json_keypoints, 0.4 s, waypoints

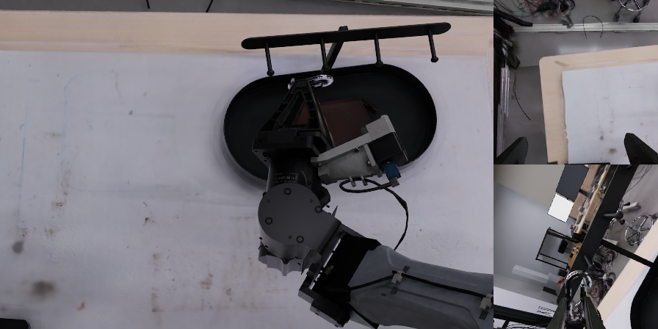R 291 -92 195, 100 -6 -5, -7 -44 -89, 17. L 274 350 322, 49 -1 -87, 0 -100 1, 92. Camera -6 -8 863, 30 -4 -95, 7 -100 6
{"right": {"points": [171.5, -84.8, 200.8, 292.4, -83.8, 211.8, 289.8, -100.5, 178.3]}, "left": {"points": [215.2, 351.1, 426.7, 273.6, 294.1, 322.3, 273.6, 406.3, 321.4]}}

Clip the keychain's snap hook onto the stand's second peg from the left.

{"right": {"points": [179.8, -82.5, 204.0, 300.1, -87.9, 207.0, 298.5, -96.1, 188.8]}, "left": {"points": [215.2, 351.1, 426.7, 273.6, 294.1, 322.4, 273.7, 406.3, 321.5]}}
